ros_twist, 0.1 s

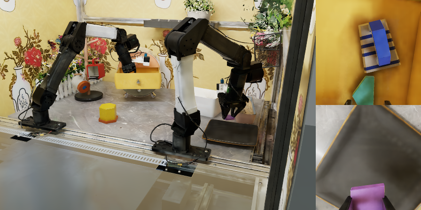R 211 -430 93, 19 15 -97, 61 -80 -1, 35. L 446 91 128, 14 -31 -94, -89 -46 3, 35. Camera -887 -568 528, 87 34 -34, 37 -93 0

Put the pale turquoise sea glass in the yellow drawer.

right_twist: {linear: {x: 0.000, y: 0.000, z: 0.000}, angular: {x: 0.00, y: 0.00, z: 0.00}}
right_gripper: {position: 0.028}
left_twist: {linear: {x: 0.006, y: 0.068, z: 0.054}, angular: {x: 0.66, y: -0.19, z: -0.08}}
left_gripper: {position: 0.034}
